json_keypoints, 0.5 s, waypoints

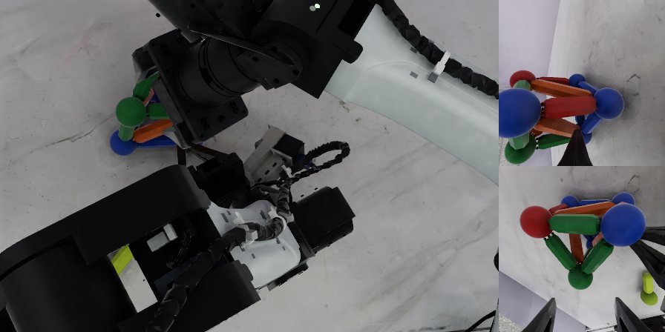R 295 98 149, 19 30 -94, -82 -47 -32, 56. L 282 53 56, 86 31 -39, -29 -33 -90, 0. Camera 3 201 728, 34 -30 -89, -11 -95 27
{"right": {"points": [272.1, 62.7, 261.0, 325.7, 116.4, 160.6, 263.3, 80.5, 136.7]}, "left": {"points": [178.3, 15.0, 103.3, 279.1, 49.3, 46.9, 284.8, 56.0, 64.8]}}

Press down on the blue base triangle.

{"right": {"points": [271.0, 63.7, 261.1, 325.0, 116.7, 160.7, 263.9, 80.8, 136.7]}, "left": {"points": [187.5, 23.3, 95.0, 287.8, 56.2, 37.0, 293.9, 63.0, 54.8]}}
